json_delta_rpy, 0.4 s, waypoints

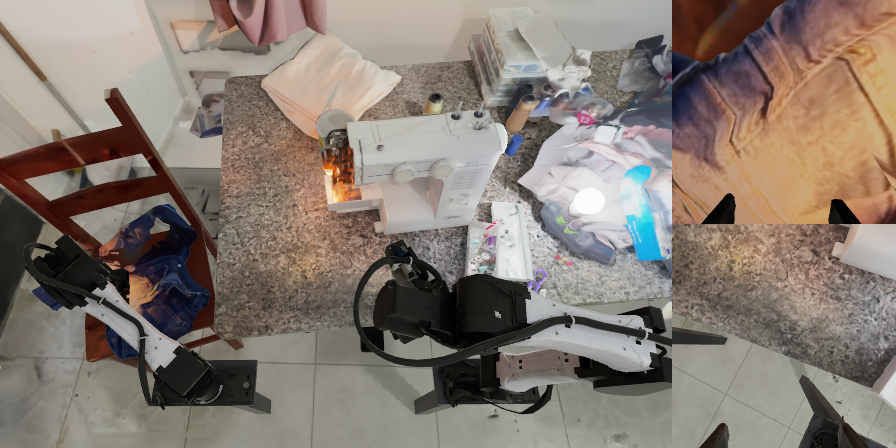R 103 -93 269, 44 20 -88, 43 -90 1, 60. L 285 660 -213, 15 18 -97, 97 18 19, 50. Camera -106 20 966, 46 0 -89, -1 -100 -1

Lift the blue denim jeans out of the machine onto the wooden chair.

{"right": {"position": {"x": 0.1, "y": 0.1, "z": 0.1}, "rotation": {"roll": 0.0, "pitch": -0.1, "yaw": 0.0}, "grip": 0.66}, "left": {"position": {"x": -24.5, "y": -20.2, "z": 93.8}, "rotation": {"roll": 0.2, "pitch": 0.0, "yaw": 0.1}, "grip": 0.55}}
